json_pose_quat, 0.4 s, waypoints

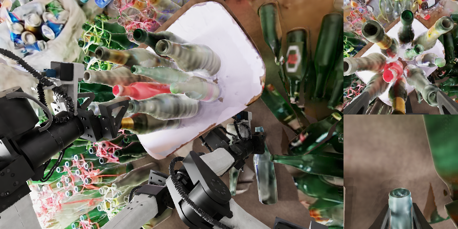R 205 28 -236, 34 -21 -92, 28 -91 32, 31. L 281 248 304, 48 0 -88, 1 -100 0, 94. Camera 346 -132 694, -13 49 -86, 16 -85 -50
{"right": {"position": [0.205, 0.028, -0.236], "rotation": [0.137, 0.964, 0.169, 0.154], "gripper": 0.031}, "left": {"position": [0.281, 0.248, 0.304], "rotation": [0.000, -0.969, -0.005, -0.248], "gripper": 0.094}}

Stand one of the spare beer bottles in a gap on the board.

{"right": {"position": [0.172, 0.024, -0.088], "rotation": [0.094, 0.954, 0.094, 0.270], "gripper": 0.025}}
